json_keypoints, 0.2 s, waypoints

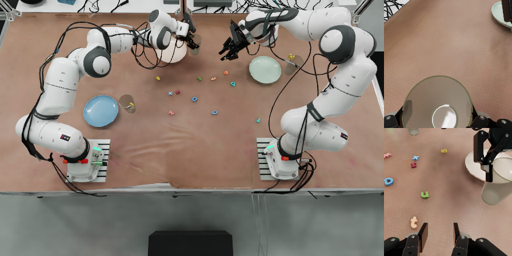R 546 -224 118, -12 69 -71, 99 17 0, 41. L 666 -73 96, 20 -62 -76, -95 -32 1, 79. Camera -276 -23 1193, 33 -2 -94, -2 -100 1
{"right": {"points": [561.1, -307.7, 202.7, 516.4, -229.4, 117.8, 576.3, -219.1, 117.6]}, "left": {"points": [641.7, 1.4, 187.1, 619.2, -89.2, 96.8, 713.1, -57.5, 96.0]}}

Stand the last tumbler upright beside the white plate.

{"right": {"points": [561.0, -307.7, 202.5, 516.7, -229.4, 117.5, 575.8, -219.3, 117.3]}, "left": {"points": [639.9, -7.5, 175.6, 629.8, -96.8, 87.2, 703.0, -71.5, 87.2]}}
